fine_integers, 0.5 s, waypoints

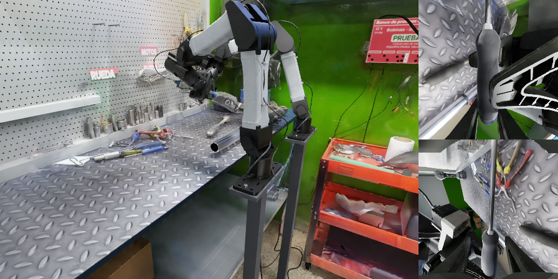R 370 22 173, -1 84 -54, -2 -54 -84, 59. L 308 20 174, 0 -84 -54, 2 -54 84, 28. Camera -231 826 352, 53 -77 -36, -83 -56 0
36992,2203,17269,-21432,153,170,5937,30830,2024,17443,21379,201,-95,2828

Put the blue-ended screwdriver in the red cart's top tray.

36692,2077,17250,-21347,69,184,6006,30832,2023,17451,21376,203,-99,1202
